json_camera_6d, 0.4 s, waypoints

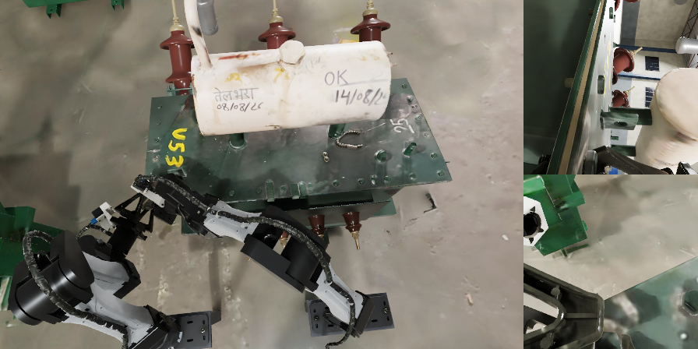R -301 69 828, -79 -5 61, 36 -84 41, 17. L -318 76 817, 35 -81 47, -3 -51 -86, 77. Camera 803, -1 -38 -92
{"right": {"position": [-0.301, 0.069, 0.828], "rotation": [-0.489, -0.545, -0.681, 0.362, -0.837, 0.410], "gripper": 0.017}, "left": {"position": [-0.318, 0.076, 0.817], "rotation": [-0.937, -0.285, 0.202, -0.031, -0.507, -0.862], "gripper": 0.077}}

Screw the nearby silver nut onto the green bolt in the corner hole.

{"right": {"position": [-0.303, 0.062, 0.815], "rotation": [-0.378, -0.671, -0.638, 0.648, -0.684, 0.335], "gripper": 0.000}, "left": {"position": [-0.318, 0.073, 0.812], "rotation": [-0.936, -0.303, 0.178, -0.011, -0.481, -0.877], "gripper": 0.076}}
